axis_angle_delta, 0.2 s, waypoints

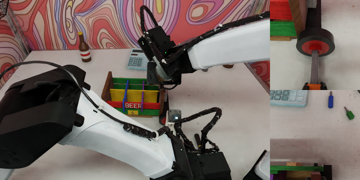R 355 -114 112, 71 -4 -70, -7 -100 -1, 10. L 170 -121 28, 88 -6 -48, -8 -100 -1, 14. Camera -127 -34 495, 74 2 -68, 0 -100 -3

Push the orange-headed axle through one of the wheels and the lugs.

right position: 0.0 0.0 0.0; gripper: 0.0
left position: 2.2 0.0 0.3; rotation: -0.12 0.86 -0.50 1.8; gripper: 0.0
